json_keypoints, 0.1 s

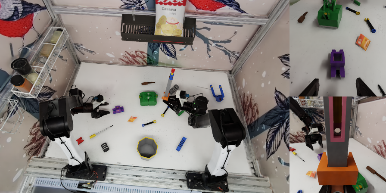R 379 -77 157, 27 96 1, 96 -27 0, 16. L 344 261 64, 28 -82 -49, -95 -33 0, 54. Camera -92 14 935, 53 3 -85, 8 -100 1
{"right": {"points": [346.9, -192.2, 155.4, 361.8, -71.8, 157.0, 396.4, -81.4, 157.2]}, "left": {"points": [310.2, 359.8, 123.0, 309.5, 249.2, 63.6, 379.1, 273.2, 63.7]}}

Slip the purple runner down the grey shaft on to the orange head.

{"right": {"points": [346.9, -192.1, 155.2, 369.6, -73.9, 156.8, 388.9, -79.2, 156.8]}, "left": {"points": [314.3, 351.3, 107.7, 314.2, 240.9, 47.8, 383.8, 265.4, 48.0]}}
